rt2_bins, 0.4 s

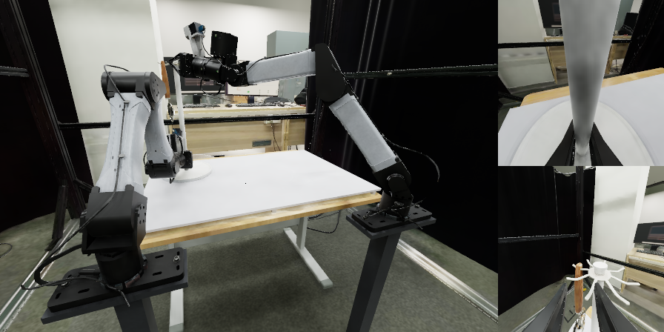R 467 182 411, 71 68 18, 69 -72 0, 39. L 526 191 68, 94 -30 -17, -31 -95 0, 19. Camera -326 180 341, 89 -27 -36, -30 -96 0

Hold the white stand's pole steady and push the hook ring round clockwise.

0 121 134 128 128 128 131 146 128 128 128 128 128 128 255
